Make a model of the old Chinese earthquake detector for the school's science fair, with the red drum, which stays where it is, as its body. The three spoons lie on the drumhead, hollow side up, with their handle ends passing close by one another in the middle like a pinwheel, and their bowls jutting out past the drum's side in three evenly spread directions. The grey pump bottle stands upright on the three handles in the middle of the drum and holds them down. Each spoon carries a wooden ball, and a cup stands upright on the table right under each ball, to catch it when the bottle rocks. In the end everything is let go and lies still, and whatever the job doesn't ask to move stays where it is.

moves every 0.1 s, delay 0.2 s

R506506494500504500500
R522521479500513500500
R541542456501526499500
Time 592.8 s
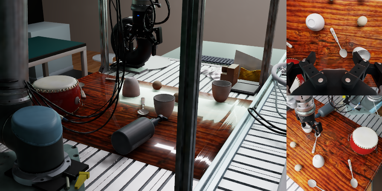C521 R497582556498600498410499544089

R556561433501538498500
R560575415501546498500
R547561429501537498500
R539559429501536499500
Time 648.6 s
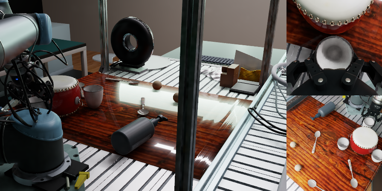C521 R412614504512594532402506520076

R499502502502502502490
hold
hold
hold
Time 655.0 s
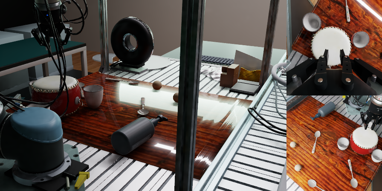C521 R421581546501599512401503487031

R523590593492489500500
R519575573494491500500
R519584571493491500500
R517583561494492500500
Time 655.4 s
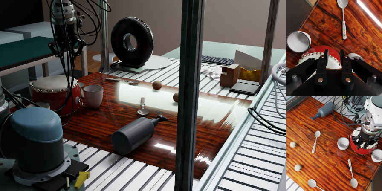C521 R427599569501600505402502478031

R515572550495493500500
R511553535497495500500
R507533521498497500500
R504518511
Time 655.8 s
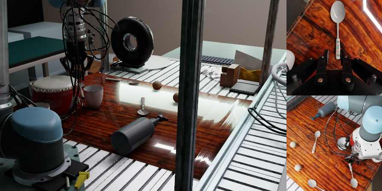C521 R431617582500600501404500472031

R502509506
R501504503
R501502502
hold
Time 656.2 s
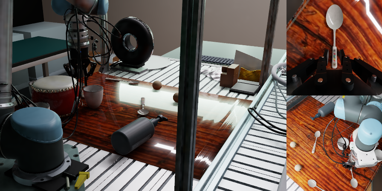C521 R432622585500600500404500471031

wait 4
R500502499
R500504499
R500506498
R500508498
R500509498
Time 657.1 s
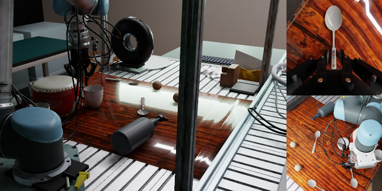C521 R433622585500600500404500471031

R500508498
R500508498
R500508498
R499507498
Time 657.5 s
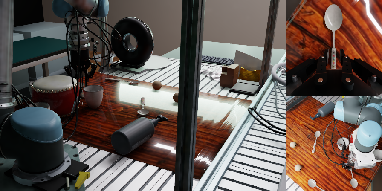C521 R433624585500600500404500471031

R499507498
R499507499
R499506499
R499506499
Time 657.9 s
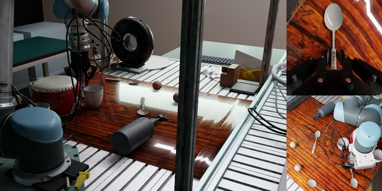C521 R433625585500600500404500471031

R499506499
R499506499
R500506498
R500505498
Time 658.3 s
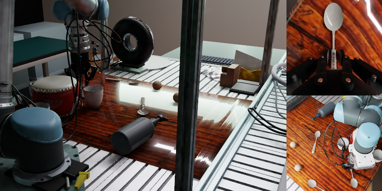C521 R433626585500600500404500471031

R500505498
R499505499
R499505499
R499504499
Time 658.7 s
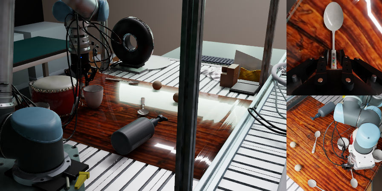C521 R433627585500600500404500471031

R499503499
R499502499500500500470
R499502498500500500470
R499502498500500500470
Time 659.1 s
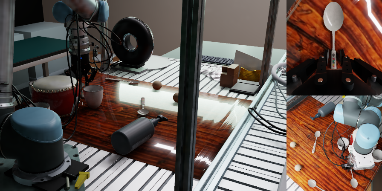C521 R433628585500600500404500471031

R500501499
R500500499500500500482
R500499500500500500489
R500499500500500500489
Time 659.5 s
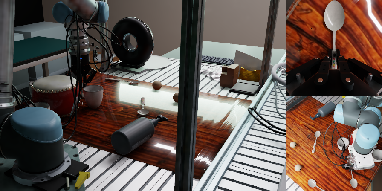C521 R433628585500600500404500471012

R500495500500500500489
R500491500
R500480499500493500490
R500470500500487500490
R498453498500481500490
R497441496500477500490
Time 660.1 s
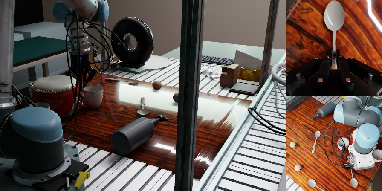C521 R433626584500600500405500468012

R493432491500482500490
R491426486500487500490
R486426478500493500490
R482428472500496500490
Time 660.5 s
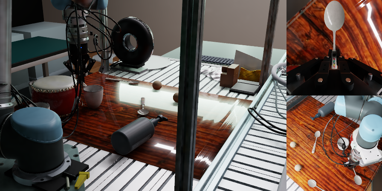C521 R432613583500600499412500453012

R478433463
R474438457
R479454465
R485469476
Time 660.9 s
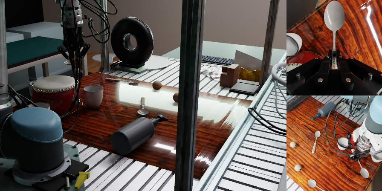C521 R428598577500600499413500451012

R492481486
R496489493
R498493497
R499495499
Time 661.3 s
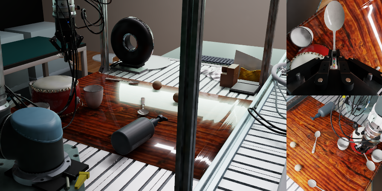C521 R423590570500600499413500450012

R500497500
hold
hold
hold
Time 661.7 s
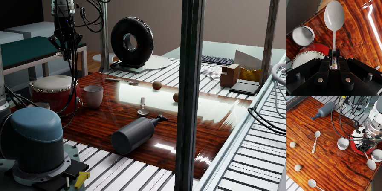C521 R423589570500600499413500450012

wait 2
R488502484500497500490
R465508449500492500490
R445516412500486500490
R441520402500485500490
R454517420500487500490
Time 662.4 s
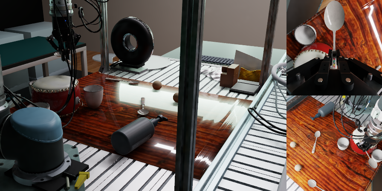C521 R418589563500600500415500447012

R471513446500492500490
R485508470500495500490
R493505485
R496503493
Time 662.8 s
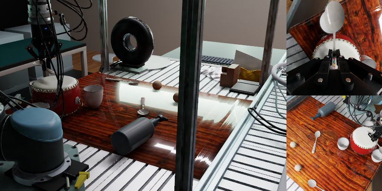C521 R408592546500600500420500440012

R498502497
R499502498
hold
hold
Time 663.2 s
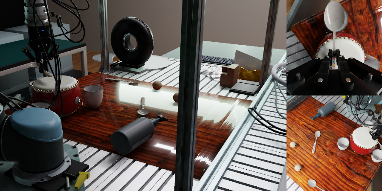C521 R406593544500600500421500438012

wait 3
R500501501
R500503501
R500505501
R500506500
R500507500
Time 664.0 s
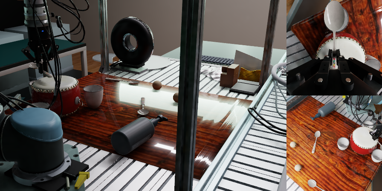C521 R406594544500600500422500438012

R500506499
R500506500
R500506499
R500506499
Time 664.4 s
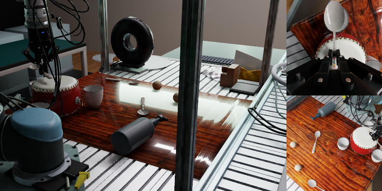C521 R406595544500600500422500438012

R500505499
R500505499
R500505500
R500505500
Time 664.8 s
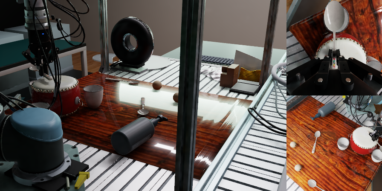C521 R406596544500600500422500438012

R500505500
R500505499
R500505499
R500505499
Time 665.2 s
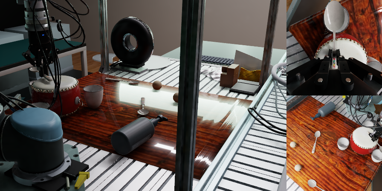C521 R406597544500600500422500438012

R500505499
R500504499
R500503500
R500502500
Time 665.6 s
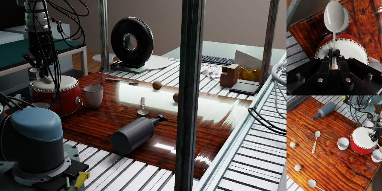C521 R406598544500600500422500438012

hold
hold
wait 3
R500500499500500500514
R500499500500500500511
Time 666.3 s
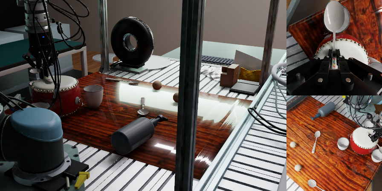C521 R406599544500600500421500438012

R500499500500500500511
R500499500500500500511
R500499500500500500506
hold
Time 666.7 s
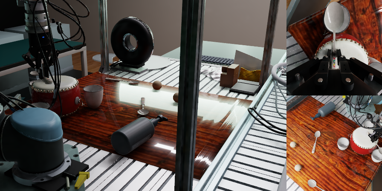C521 R406599544500600500421500438024

R500495500
R500491500
R506483501500506500500
R511476501500513500500
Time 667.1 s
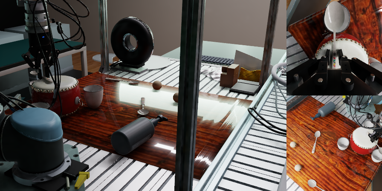C521 R406599544500600499421500438023

R525468503501521500508
R538463504501527500508
R549460505501530500508
R556458505500532500508
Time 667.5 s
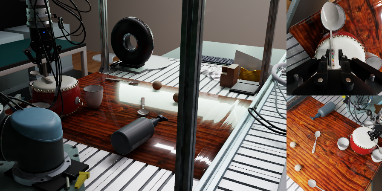C521 R409594544500600499416500446023

R544468504500524500500
R531478503500517500500
R518487501500509500500
R509493501500505500500
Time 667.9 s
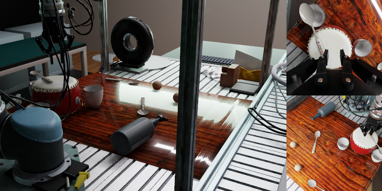C521 R422584545500600500405500469031

R504497500
R502498500
hold
hold
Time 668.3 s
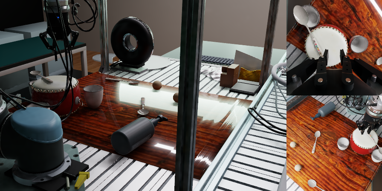C521 R424582545500600500404500473031

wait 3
R508506505
R533519517500503500500
R571539531500507500500
R613562539500512500500
R600555533500511500500
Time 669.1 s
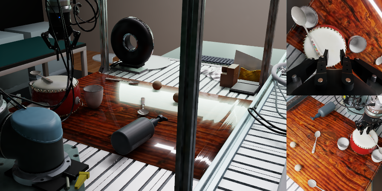C521 R428584547500600500403500475031

R627569527500513500500
R596553516500510500500
R619565507500512500500
R590550502500509500500
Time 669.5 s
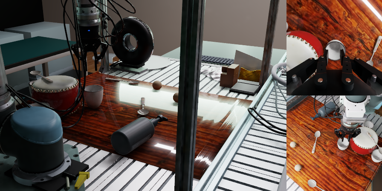C521 R452596554500600500401500483031

R607559493500510500500
R607560485500510501500
R595554482499509501500
R569540484499507501500
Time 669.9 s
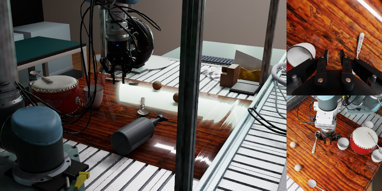C521 R481611555501600500400501493031

R543526488499505500500
R522515493
R511508496
R505505498
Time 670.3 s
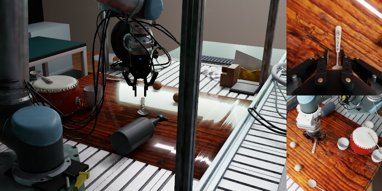C521 R497620551500600500400500499031

R502503499
R501503499
hold
hold
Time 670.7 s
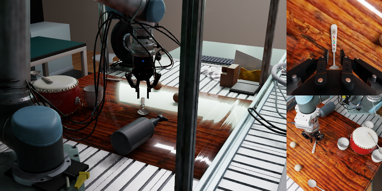C521 R498621550500600500400500500031

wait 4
R499502500
R499504500
R499506500
R499507500
R499508500
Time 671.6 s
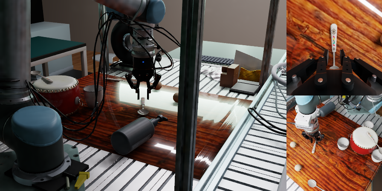C521 R498622550500600499400500500031

R500507501
R500507501
R500506501
R500506500
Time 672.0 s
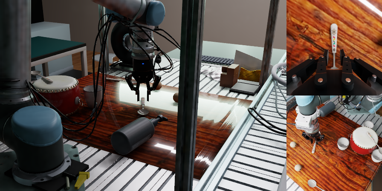C521 R498624550500600499400500500031

R500506500
R500505500
R500505500
R500505500
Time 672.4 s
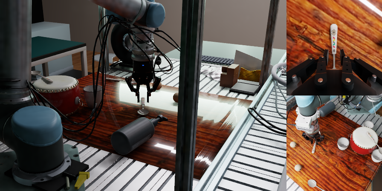C521 R498625550500600499400500500031

R500504500
R500504500
R500504500
R500504500
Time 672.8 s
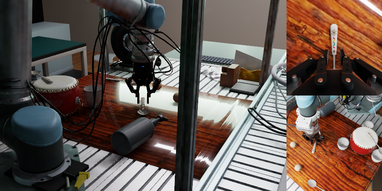C521 R498626550500600499400500500031

R500504500
R500504501
R500504501
R500503501
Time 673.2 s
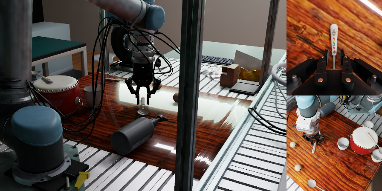C521 R498627550500600499400500500031

R500502500
R500501500500499500470
R499501500500499500470
R500500500500499500470
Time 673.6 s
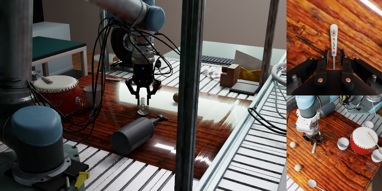C521 R498628550500600499400500500031

hold
R500500500500500500482
R500500500500500500489
R500500500500500500489
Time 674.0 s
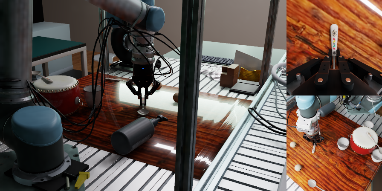C521 R498628550500600499400500499012

R500495500500500500489
R500491500
R500481500500494500490
R500470501501488500490
R500451501501480500490
R500434501501474500490
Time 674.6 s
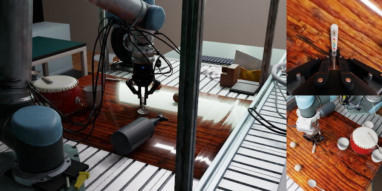C521 R498626550500600499400500497012

R501421500501469500490
R501413500500467500490
R501408499500466500490
R500429499500474500490
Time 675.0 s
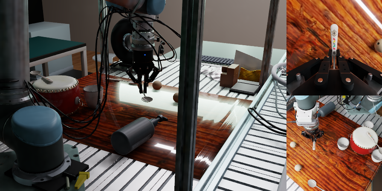C521 R498613550500600500403500477012

R500428499500474500490
R500448499500482500490
R500463499500487500490
R500477499500493500490
